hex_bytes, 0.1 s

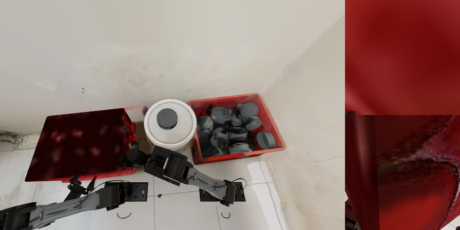R -287 829 98, -82 57 3, 57 82 9, 92. L -486 828 25, 27 25 93, -65 -66 37, 80. Camera 728, 0 90 44, 100 0 0

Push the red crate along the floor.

7F77DA82E7FA8088050007FB8077FE7E97FE7FA20F
